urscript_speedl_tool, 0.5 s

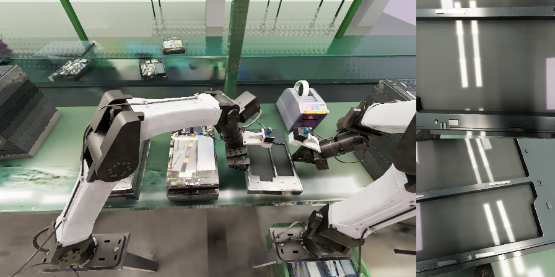R 295 492 322, -62 77 15, 22 -1 98, 0. L 121 494 331, 39 92 -2, -5 0 -100, 94. Camera 557, 0 77 64, 100 -1 0

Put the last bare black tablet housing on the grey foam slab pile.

speedl(in_tool([0.094, -0.013, -0.012, -0.01, -0.07, -0.05]), a=5) # right
rq_move(255) # right
speedl(in_tool([-0.024, 0.012, -0.112, -0.01, 0.00, -0.01]), a=5) # left
rq_move(1) # left
